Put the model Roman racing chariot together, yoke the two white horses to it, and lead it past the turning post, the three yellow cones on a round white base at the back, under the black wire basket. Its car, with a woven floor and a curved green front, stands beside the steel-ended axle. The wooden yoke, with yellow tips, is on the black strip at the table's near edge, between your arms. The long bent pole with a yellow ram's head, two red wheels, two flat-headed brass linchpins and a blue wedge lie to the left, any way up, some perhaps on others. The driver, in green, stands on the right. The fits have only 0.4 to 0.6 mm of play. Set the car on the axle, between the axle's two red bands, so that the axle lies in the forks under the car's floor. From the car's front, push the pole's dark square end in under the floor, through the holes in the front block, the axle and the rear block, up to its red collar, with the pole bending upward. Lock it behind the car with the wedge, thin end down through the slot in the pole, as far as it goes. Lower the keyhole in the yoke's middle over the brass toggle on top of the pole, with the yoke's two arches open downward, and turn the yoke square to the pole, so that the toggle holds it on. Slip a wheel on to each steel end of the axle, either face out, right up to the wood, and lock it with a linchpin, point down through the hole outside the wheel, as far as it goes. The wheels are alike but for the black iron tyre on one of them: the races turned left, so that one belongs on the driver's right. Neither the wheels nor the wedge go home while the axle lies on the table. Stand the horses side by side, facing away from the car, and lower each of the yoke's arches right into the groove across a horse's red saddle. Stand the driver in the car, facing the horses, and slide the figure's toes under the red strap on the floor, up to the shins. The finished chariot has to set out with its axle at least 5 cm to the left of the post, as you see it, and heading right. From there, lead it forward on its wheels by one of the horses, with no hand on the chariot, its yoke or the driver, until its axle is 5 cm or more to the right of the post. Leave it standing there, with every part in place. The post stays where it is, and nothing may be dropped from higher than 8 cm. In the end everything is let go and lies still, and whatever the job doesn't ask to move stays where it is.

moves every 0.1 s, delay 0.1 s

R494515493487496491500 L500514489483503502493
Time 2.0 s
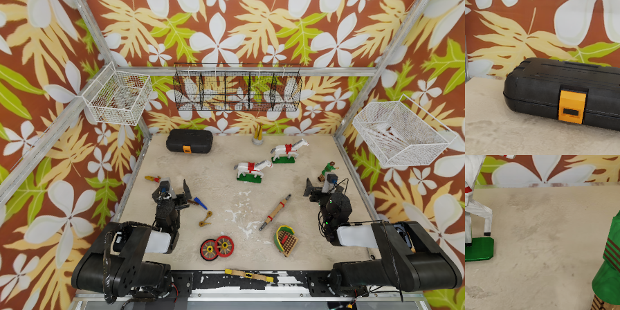C551 R598677353515520597599496485094 L440674352482514597598498518093

R488529487474492482500 L499528478467506504493
R480520482470486474494 L498514461457508503481
R475508480470482470494 L497507449449510502484
R475504477470479468492 L498505434440510500476
R476508473468478465495 L498497420434509497484
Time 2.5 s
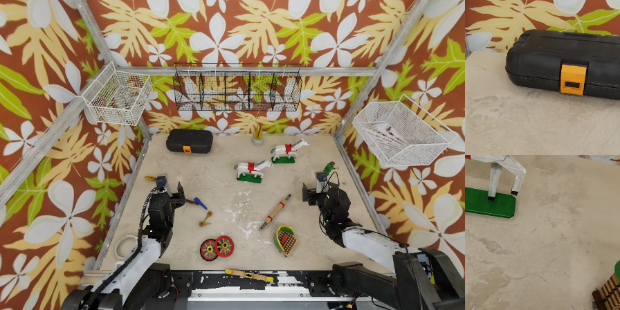C551 R591677350508538592597474502087 L438670347485534593599504514067

R478514472468476464493 L499486410432507492476
R479514471469474464500 L500479401430504487484
R481512471472473465494 L499474421446502488485
R480507473474472466500 L498471444462500490492
R480506475476471468494 L502485459475501493500
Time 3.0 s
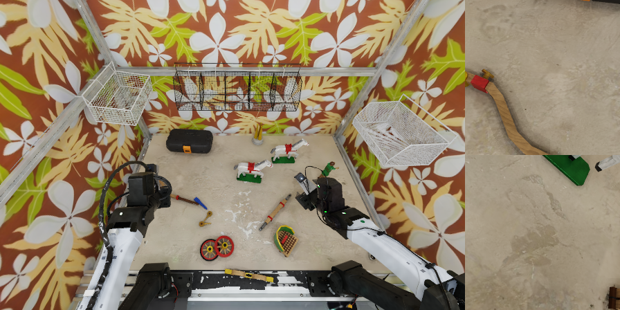C551 R580676343500564577573447544077 L435658334489575565599505510035

R482507476477470469495 L507506470483503495500
R483509476478469470494 L507514478488503497500
R483508476479468470500 L504506488493502498500
R482508477480467471494 L502501494497502499500
R483507478480467472495 L502500496
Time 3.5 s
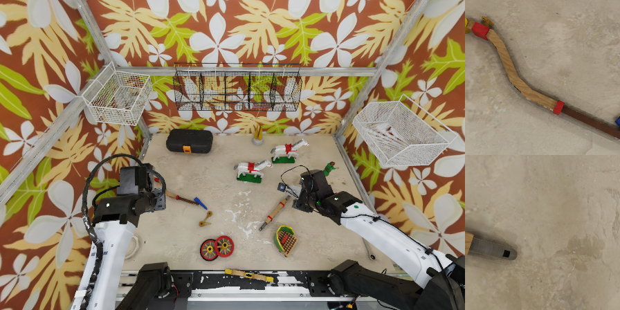C551 R570677338498581558529445578068 L435657326493585551600502509032

R484508478481467473494 L501498498
R484508478481466473500 L501497500
R485510477481465474494 L500496501
R485510478480465474495 L499496501
R486511478480465474494 L499496501
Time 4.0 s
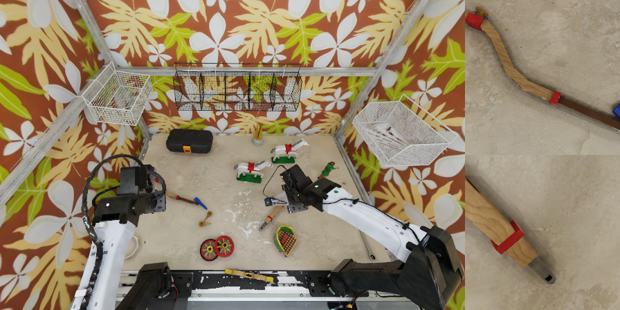C551 R560679333503592539479462590059 L436657325494587550600502508032

R486512478480465475500 L500498501
R488513478481466476494
R489513479482468478500
R492509485486477483500
R495506490491486489500
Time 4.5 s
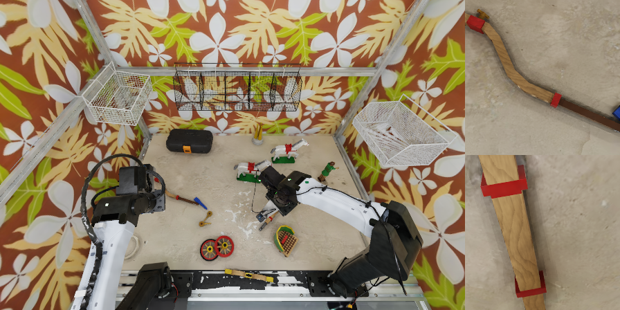C551 R550684329513596524438489577050 L435657325494586550600502508032

R501501492494493492500
R505499492496496494500
R506499492496497494500
R506500492496498495500
R506500492496498495500
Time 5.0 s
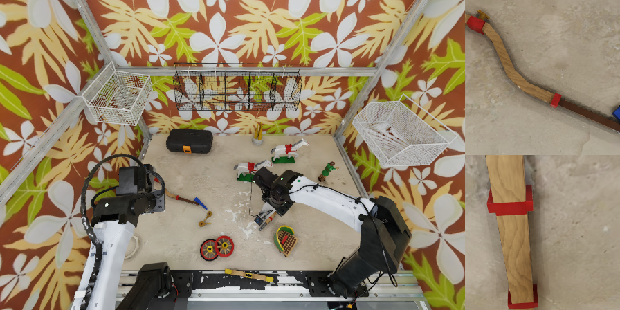C551 R548685329514597522432494573050 L435657325494586550600502508032

R506500492496498495500
R505500493496498495500
R504500495497499496500
R503500497
R502500498
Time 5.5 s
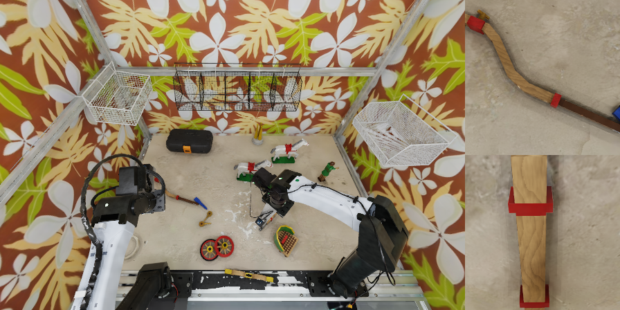C551 R549685328518597519430499572050 L435657325494586550600502508032

hold
hold
hold
hold
R499509506502500503500 L500505505497489494500
R499518511503500504500 L501510511495479488500
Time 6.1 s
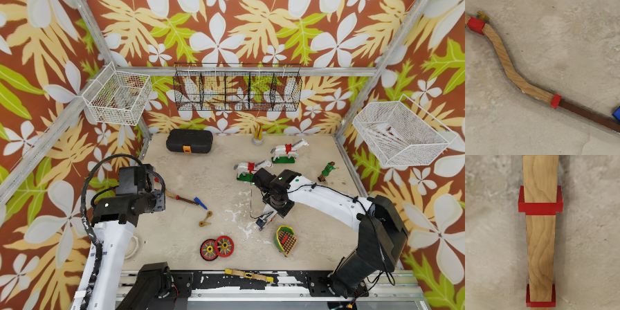C551 R549685327519597518430500572050 L435657325494586551600501509032

R501525511502500504500 L504519518490469483500
R503527509501501503500 L505525521486463480500
R503524508 L505528522484460480505
R502521506 L504527521484459482505
R502520505 L506527518483459484505
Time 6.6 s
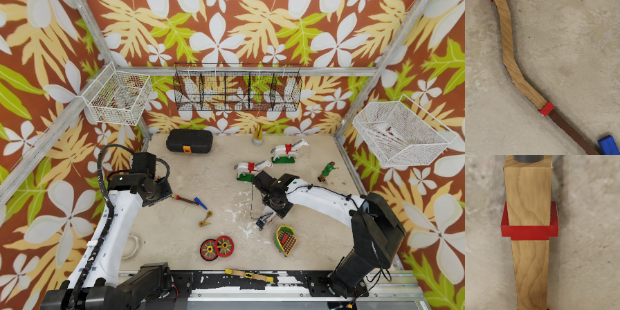C551 R550693329518596520430498571050 L437664334496593536588486545035

R502520505 L507528516482459486500
R503521504 L507528513481459488500
R503521504 L506529511479459490500
R504519502499502500500 L506528509479462492505
R505516500 L506527507479465494505
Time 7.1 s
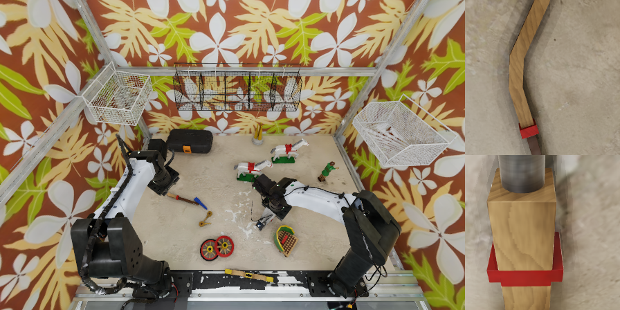C551 R550699330517596520430498571050 L439673346498599517554487583040

R505512500 L505521503484476496500
R505508500 L504516498487487497500
R504505500 L503510491490494498500
R504505500 L502508488491497499500
R504505500 L502508486491499499500
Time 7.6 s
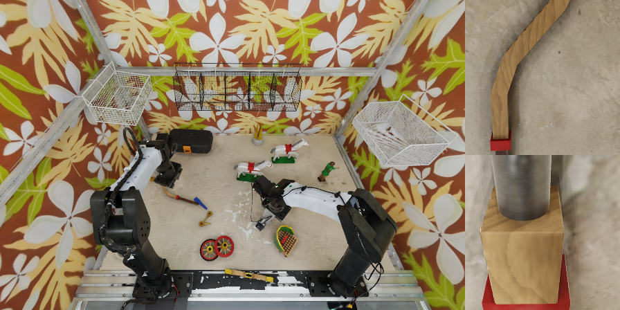C551 R551701330518596519430499571050 L440677353500600508533492594043

R504505500 L502509486491499499500
R503504500499501501460 L502509486491500500500
R501502500499501501460 L502509486491500500500
R500501500499500501469 L501508488492500500500
R499501499499500500485 L501505491495500500500
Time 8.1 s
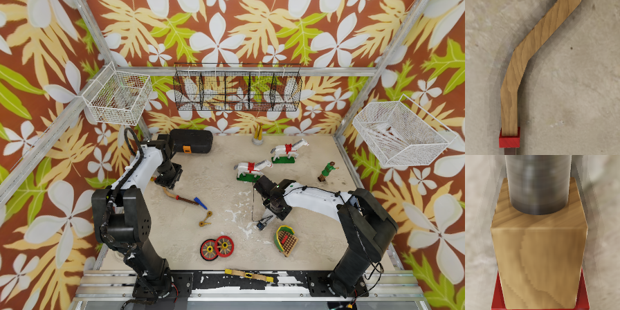C551 R552702330518596519431499572016 L441679351500600504532497595043

R499501499499500500486 L500502495
R499501499499500500485 L500500497
hold
hold
hold
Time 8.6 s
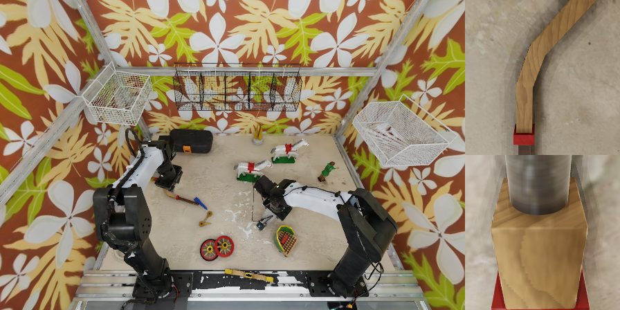C551 R552702330518596519431499572016 L441679349500600500532500595043

hold
R501488495498500499490 L492511506503501500500
R504476490497500498490 L484522512505502500500
R495464483497497498490 L478534512505502500500
R486455480500495498490 L473540511504501500500
R471457475504491501490 L478538508503501500500
R462463470506490503490 L485532507502502500500
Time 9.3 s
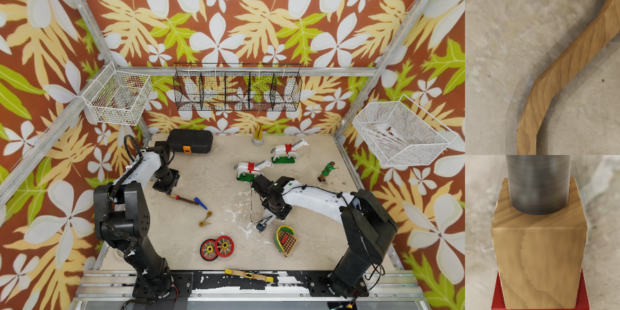C551 R549696326519597515428504569016 L435689350500600501531499595043

R460480469506490503490 L492524507503502500500
R458492472506490504490 L496521506502502500500
R463504478506492504490 L497521504
R466514482505493504490 L497522503
R478516491504496502490 L498520500
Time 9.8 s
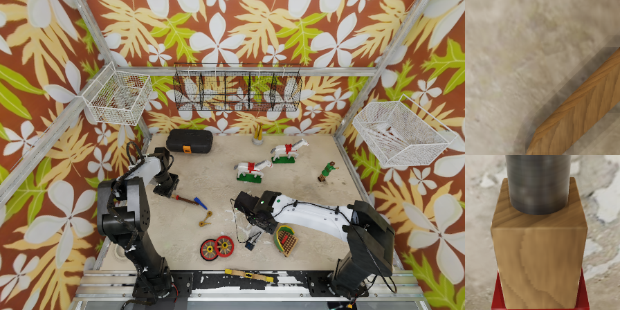C551 R532694313513597520417500555016 L433698350500600501531499595043

R489514496504498501490 L498517498499501500500
R496508500504500501490 L498512499
R498506502504500501490 L498508501
R498506502504500501490 L498506500
R498507502504500501490 L498505500
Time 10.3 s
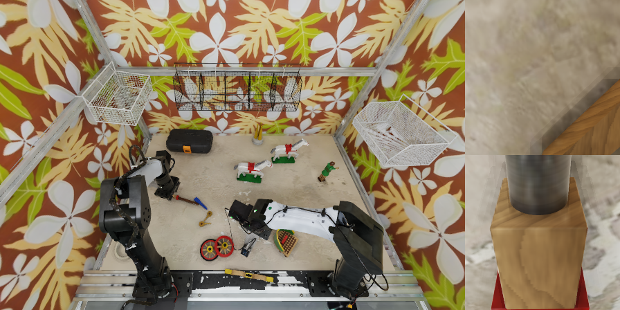C551 R529700311512597521415500553016 L433701350500600500531500595043

R500507501503500500490 L498505500
R501505501503500500490 L498505500
R501503501 L498504499500501500460
R500502501 L498503499500501500460
R500502501 L498501500500501500479
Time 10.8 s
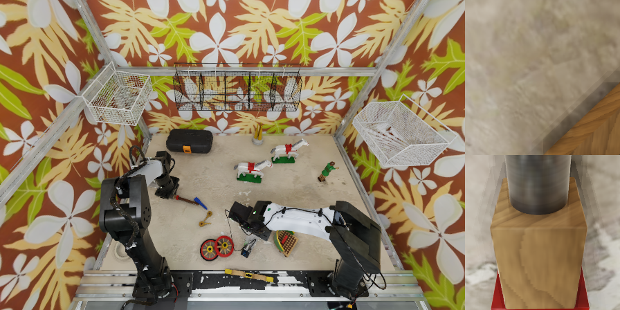C551 R529702311513597521415500552016 L433702350500600501532500595016

R500502501 L498501500500501500490
R500502501 L498501500500501500490
R500502501 L499501500500500500490
hold
hold
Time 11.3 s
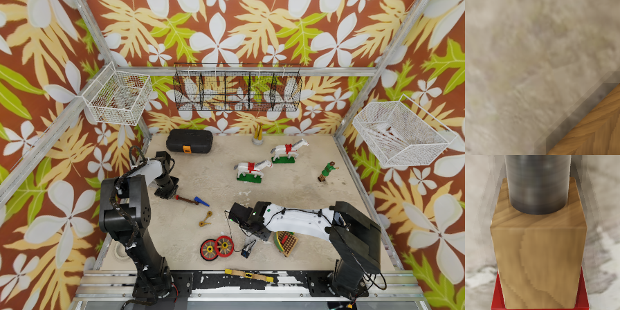C551 R529702311513597522415500552016 L433702350500600501532499595012

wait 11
R501501500501501500521
R501501500501501500521
R501501500501501500518
R506501497
R506501497
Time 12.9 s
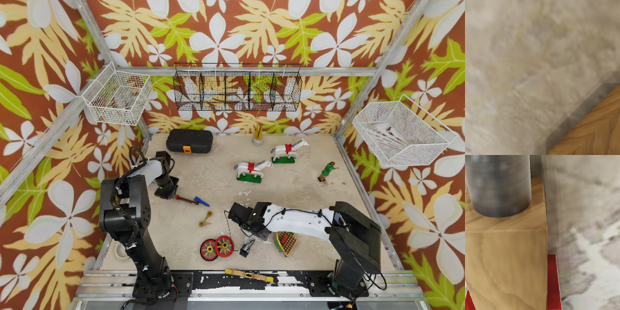C551 R528702312511596524415496552035 L433702350500600501533499595012

R506501497
R510488495497500496500
R514476492496499493500
R518462490494499493500
R514448491494499497500
R519433488493501502500
R527425483490502504500
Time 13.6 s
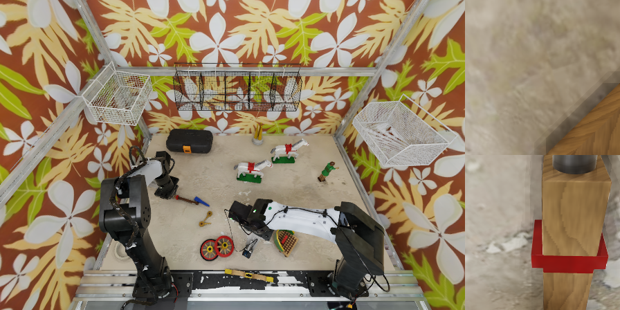C551 R531696309516597519415504553035 L433702350500600501533499595012

R536425481488505509500
R540430478487507514500
R540464480489509517500
R537494482491509518500
R531515483493506510500
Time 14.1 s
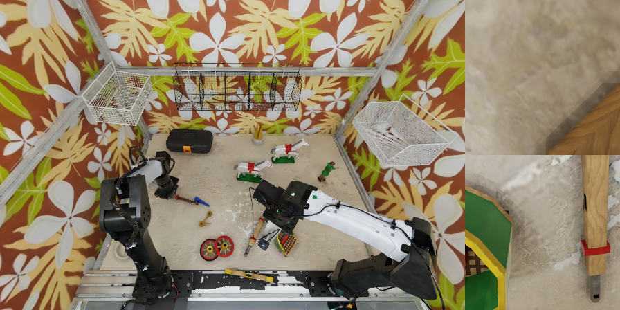C551 R544674305501600509423495563035 L433702350500600501533499595012

R519516490496503505500
R503503498500500504500
R498495501502499505500
R496490502502499505500
R498490501502499504500
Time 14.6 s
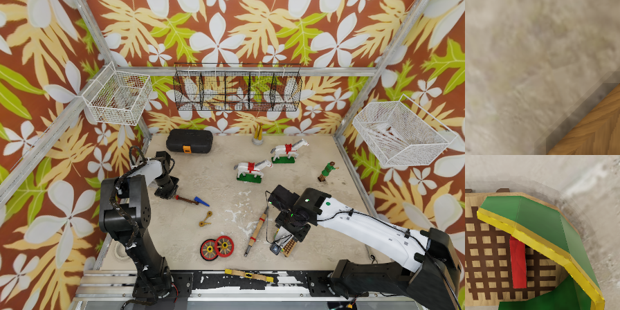C551 R551681301499600503427497568035 L433702350500600501533499595012

R498490501501499504500
R499490501502499503500
R499491501501499503500
R499493500
R499496500
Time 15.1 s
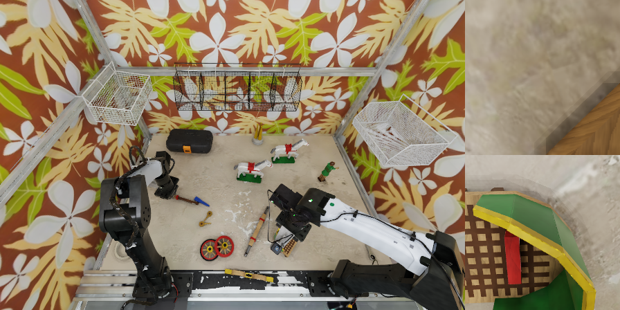C551 R551680301496600504426494567035 L433702350500600501533499595012

R499497500
R500498500
hold
hold
hold
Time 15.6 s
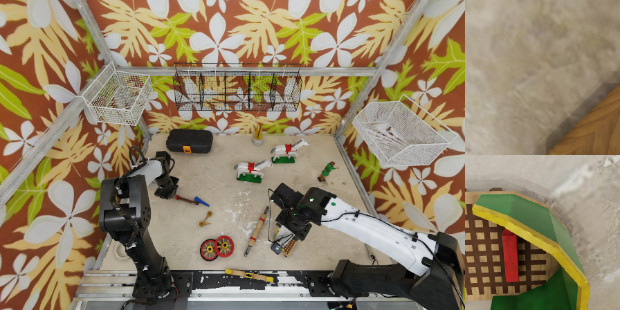C551 R551679301495600504426494567035 L433702350500600501533499595012

hold
hold
R491501505501500500500
R482502509502501500500
R480507510
R481514509502501500500
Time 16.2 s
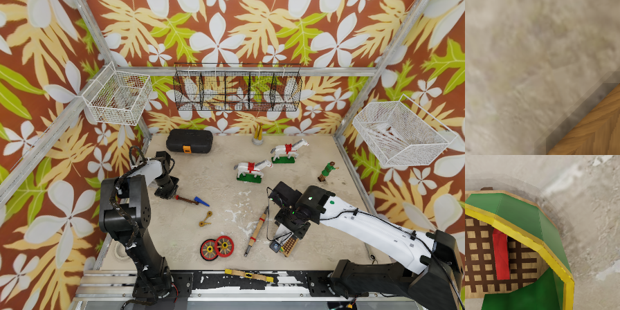C551 R549678303495600504426493567035 L433702350500600501533499595012

R488517506
R492518505
R496522503
R498525501
R500523499500500498500
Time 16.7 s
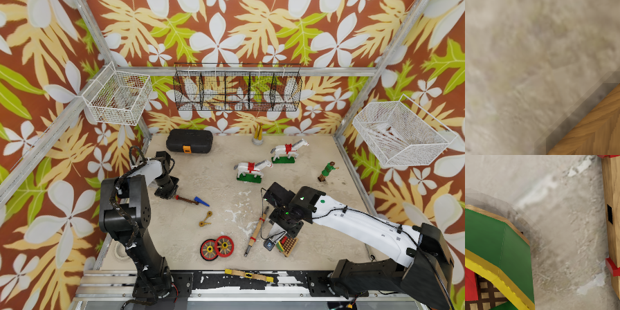C551 R545682305493600505426491567035 L433702350500600501533499595012

R502520498499500497500
R501515498
R501512499
R501511499
R501510499
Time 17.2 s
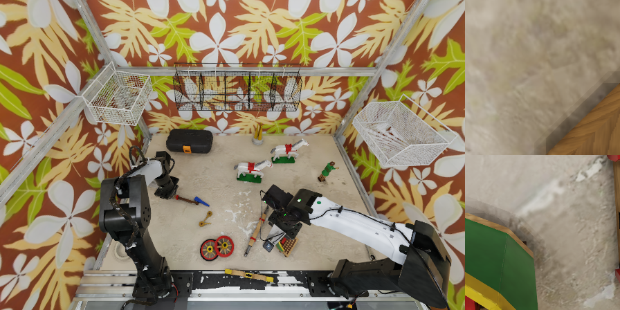C551 R546685305494600505426492567035 L433702350500600501533499595012

R501511498
R502510498
R502509498500500498465
R500504500501500499465
R499502501501500499485
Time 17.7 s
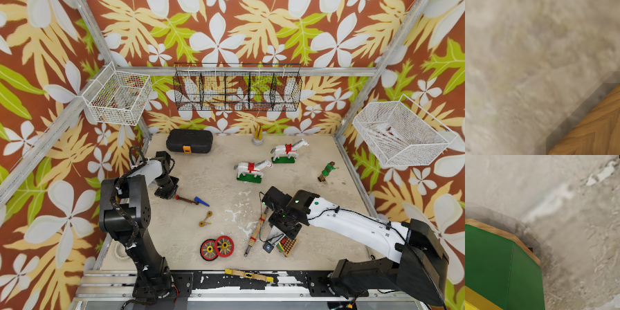C551 R546688304495600504426494567010 L433702350500600501533499595012

hold
hold
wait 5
R503491497498500499496 L502488496498500499490
R506480493496500498496 L503475492497501498490
R497470493493500502496 L511464501504504495490
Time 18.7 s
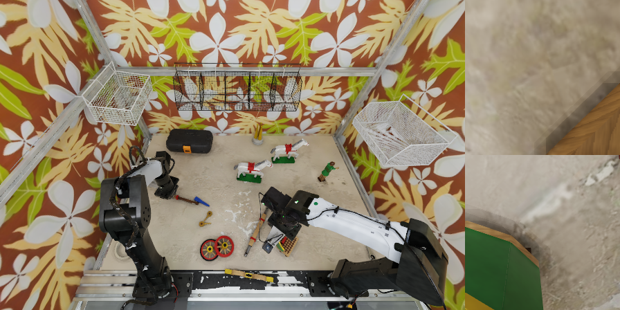C551 R546688304496600504426495567005 L433702350500600500532500595012

R487461495490501507496 L520453510511507491490
R464465503482503517496 L536451523524514486490
R448472508474505524496 L549450533534520482490
R441477514470507528496 L555455531537523481490
R437476514470507530496 L558460528537525481490
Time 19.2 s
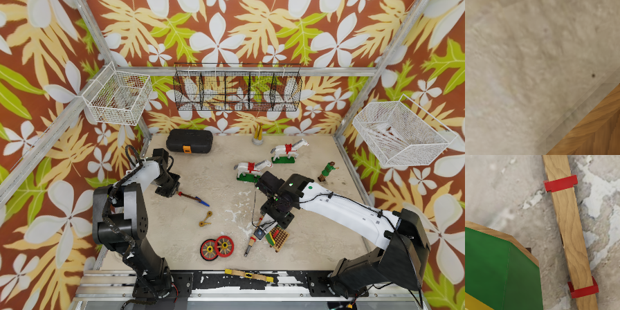C551 R535679309483598491430495572005 L440694351513598513539483591012

R437471513471507531496 L556460527537526482490
R437467514472507532496 L554456527538527482490
R443468515475507530496 L553453526539527483490
R449469516477507527496 L553452524539527484490
R464474513484505520496 L549456517535523487490
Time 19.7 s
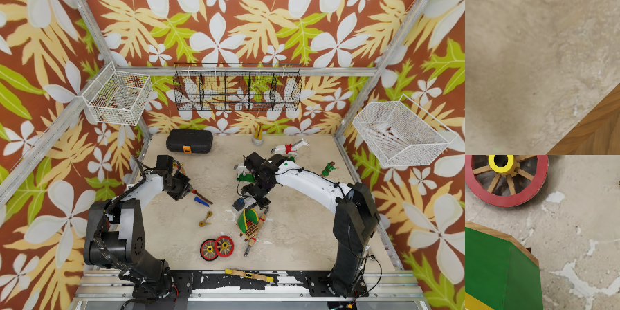C551 R512677320453582467439496579005 L458691353540585534551449569012

R477479511490503514496 L545459511530519490490
R489480505494502510496 L536464501522512494490
R494480502496502508496 L528468494515506497490
R496481500496501507496 L523470492512504498490
R497481500497501507496 L520472493511503498490
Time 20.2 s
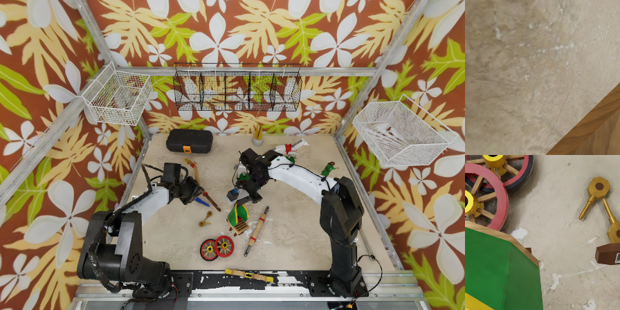C551 R505676323445575463442497581005 L470689349553576539555435552012

R497481500497501507496 L514474501511503498490
R497482500497501507496 L509474507511502498490
R498483500497501506496 L506474511511502498490
R498486499498501504496 L506474511511502498490
R499490498 L506474511511502499490
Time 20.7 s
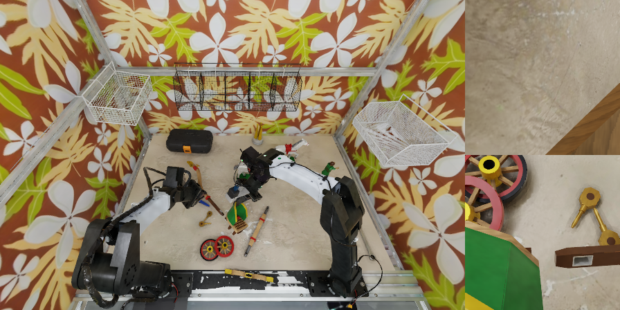C551 R505673324441571462443496582005 L473688345553575538556435551012

R500494497 L507474510511502499490
R501495498 L506476510510502499490
R501496499 L504482508507501499490
R501496499 L502490507504501499490
R501496500 L502494505
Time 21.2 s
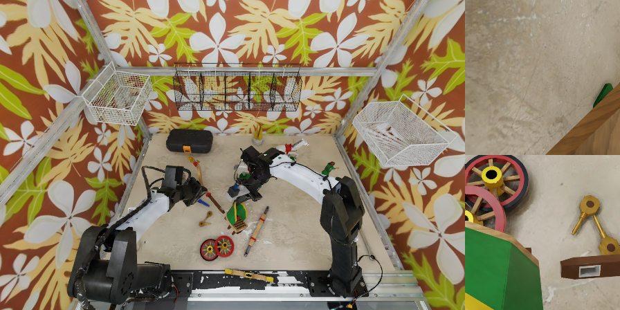C551 R504672324440570461443497582005 L474683347554572543555430546012

R501497500 L501495504
L501497502
hold
R500502500
R500502500
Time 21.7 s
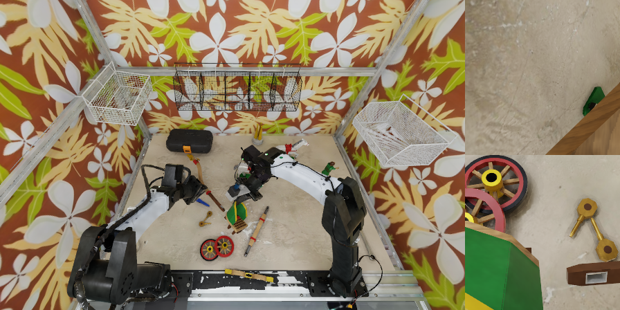C551 R504671324440570462443496582005 L474682348555571545555429544012

R500502500
R500502500
R500502500
R500502500
R501502500
R501502501
R498503503500499499496
R496504504501499498496
R494504506501498497496
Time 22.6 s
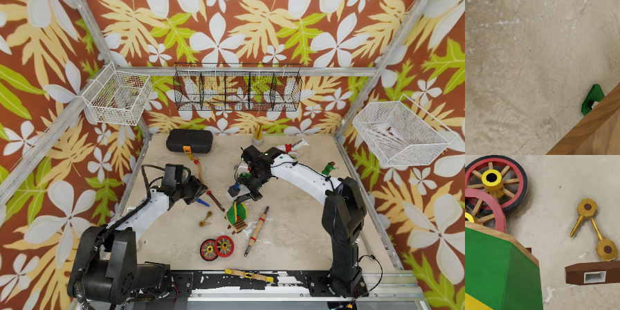C551 R504670324439570462443496582005 L475682348555570545555429543012

R495508507500499496496
R494512506499499496496
R495515505498499497496
R496514503498499497496
R496512502499498497496
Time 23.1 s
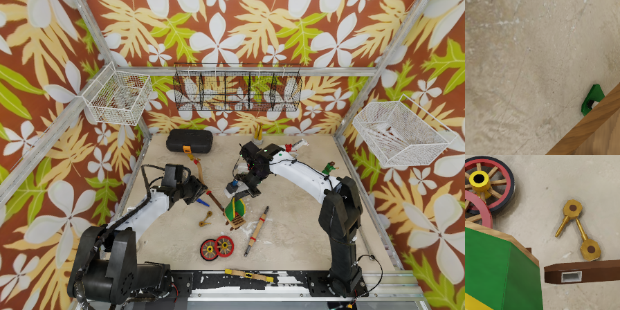C551 R503669326439571463443494582005 L475682348555570545555429543012

R497512501499498497496
R498512501499498498496
R498513500498499498496
R498514500498499497496
R498512500
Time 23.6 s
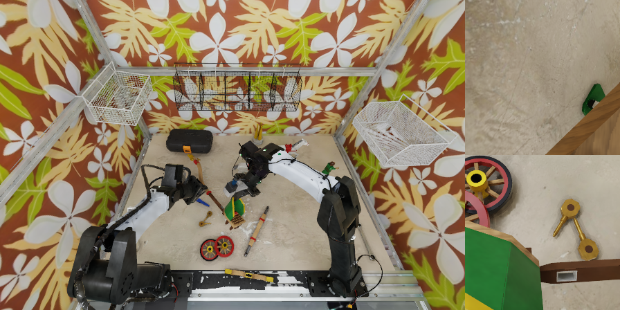C551 R502669327440571463443495582005 L475682348555570544555429544012

R499507499
hold
R499498500
R500498500
R500498500
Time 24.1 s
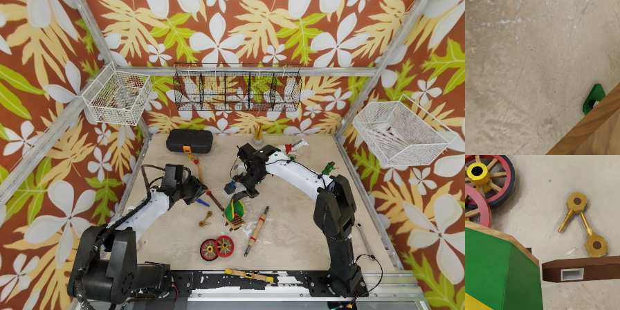C551 R502672327442572462443497582005 L475682348555571544555429544012

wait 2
R500498500
R500497499
R500497500
R500497500
R500497500
R500498500
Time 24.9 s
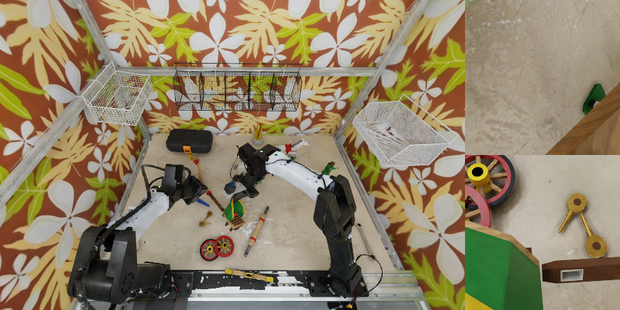C551 R502672327442572461443497582005 L475682348555571544555429544012

R500498500
R500498500
R500498500
R500498500
R500498500
R500498500
R500498500
R500498500
R500498500
R498498502
R496498505
R494498507
R494503507
R493509507
R492513509
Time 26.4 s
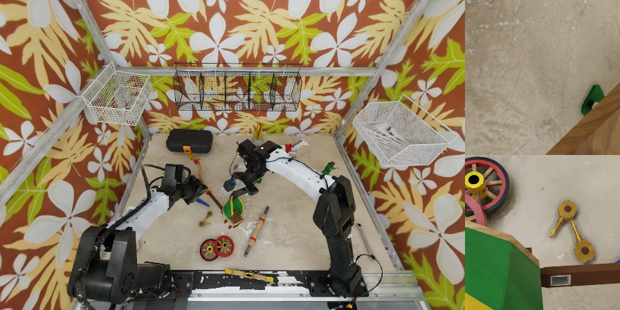C551 R501668328441572463442495582005 L474682348555570545555429543012

R492513509
R493512508
R494512507 L501501498
R494512508 L501501498
R494512508
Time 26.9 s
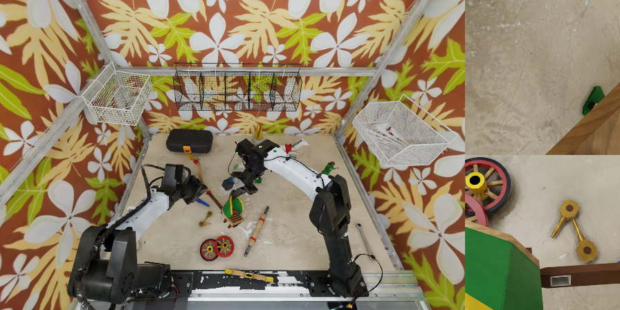C551 R501668328442572461442498582005 L474682348555571545556429544012

R494512508
R495510507
R495506506 L501501498
R496502505502500502497 L502501498
R497500505502500502496 L502501497
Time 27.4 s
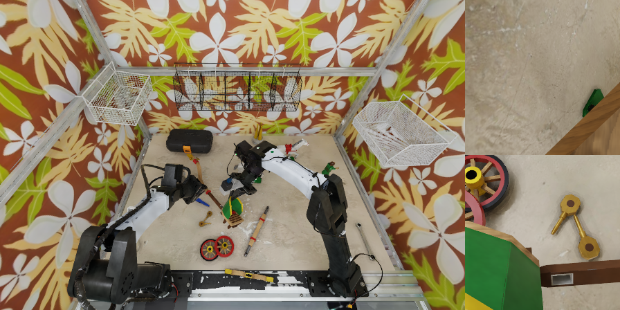C551 R500671329443572460442500582005 L474682349554571546556429543012

R497499504502500502497 L502501497
R497499504502500502496 L502501497
R497499504 L502501497
R497499504 L503501497
R498499504 L503501497
R498499503 L503501497
R498499503 L502502496
R498499503 L502501497
R498499503 L502501497
R498499503 L502501497
R498499503 L502502497
R498499502 L502501497
R498499502 L502501497
R498499502 L502501497
R500499500502500502497 L502501497
R502499498503500503497 L502501497
R504499496503500503497 L502501497
R506495494503500502497 L502500498
R513493487 L500495505
R518494482497500495497 L497494508503498501490
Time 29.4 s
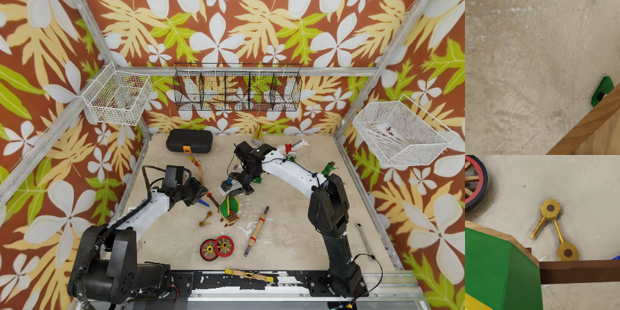C551 R498673331438570464443491581005 L475683346556572542556430544012

R519494480496500494497 L497494508503498501490
R520494479496499494497 L497494508503498500490
R520494479495499493497 L497495508503498501490
R520494480495499493497 L497495507503498500490
R519494480494499493497 L497495507503498500490
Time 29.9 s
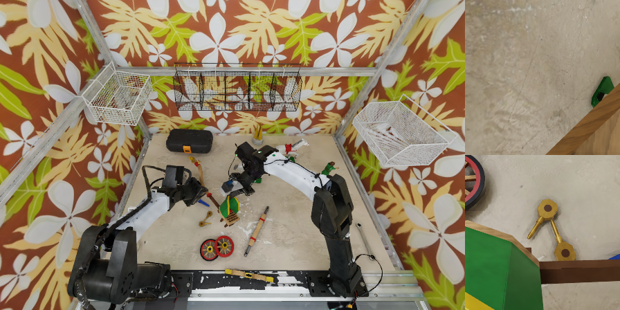C551 R498673331437570466443489582005 L475683346556572542556430544012

R519495480494499492497 L497495507502498500490
R519495479494499492497 L498495506
R519495479494499492497 L499496506
R520496479493499492497 L499497504
R518498480492499493497 L498500502
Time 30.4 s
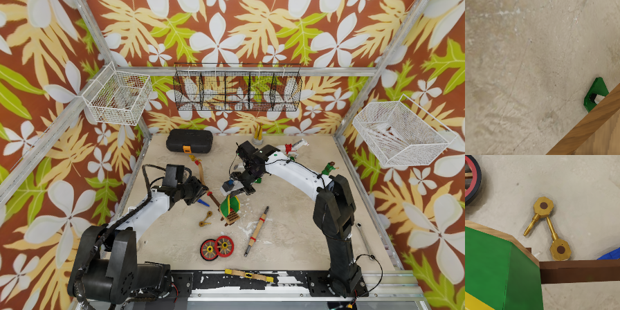C551 R499671331437570468444487582005 L476682347557570543556429543012

R516500480491498493497 L496502502
R515501481491498493497 L494502502500498502490
R514502481491498493497 L494502502500497502490
R514502481491498493497 L494502502500497502490
R513502482491499493497 L494503502500497502490
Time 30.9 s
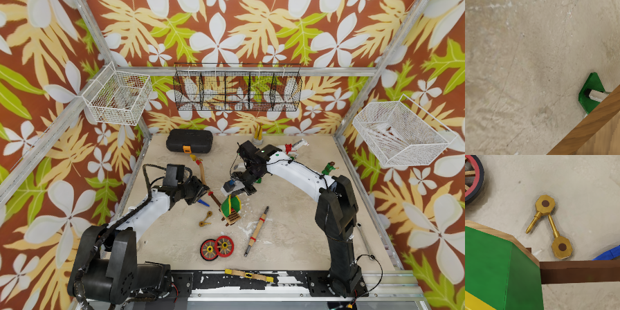C551 R499671331437571468444486582005 L477681347558570542555428542012

R513502482491499493497 L494502503501498502490
R512502482491499493497 L494502503501498503490
R512502482491499493497 L494502503501497503490
R512502483491499493496 L494502503501497503490
R512502483491499493497 L493502503501497503490
R512502483491499493497 L493502503501497503490
R512502483491499494497 L493502503501497503490
R512502483491499494496 L493502503501497503490
R512502483491499493497 L493502503501497503490
R512502483491499493497 L493502503501497503490
R512502483491499493496 L493502503501497503490
R500500500500500500496 L493502503501497503490
L493502503501497503490
L493502503501497503490
L493502503501498503490
